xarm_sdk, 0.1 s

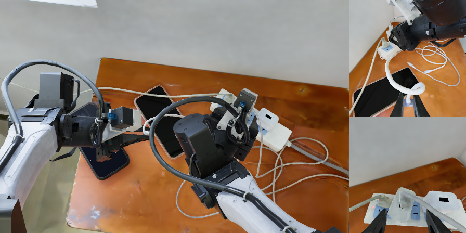R 414 -73 74, 79 -37 -48, -39 -92 6, 52. L 337 119 110, 18 -89 -41, -98 -21 2, 12. Camera 165 35 846, 28 4 -96, 13 -99 0
right.set_servo_cartesian([414.0, -72.7, 74.2, 172.6, -60.8, -16.9])
right.set_gripper_position(478)
left.set_servo_cartesian([336.6, 119.2, 110.3, 177.9, -65.7, -76.2])
left.set_gripper_position(108)

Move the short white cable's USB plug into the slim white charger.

right.set_servo_cartesian([429.9, -72.6, 99.5, 178.2, -65.3, -24.3])
right.set_gripper_position(475)
left.set_servo_cartesian([336.5, 119.1, 110.2, 177.8, -65.7, -76.1])
left.set_gripper_position(0)
